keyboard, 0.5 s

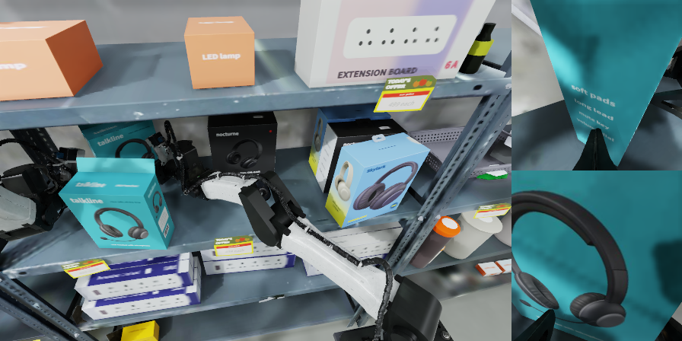R -336 483 614, -86 11 50, 51 -1 86, 94. L -461 474 537, 26 24 94, 96 1 -27, 0. Camera 547, 0 65 76, 100 0 0

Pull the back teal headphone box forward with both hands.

R> a7 r1 s9 e2 x1 L> d8 w2
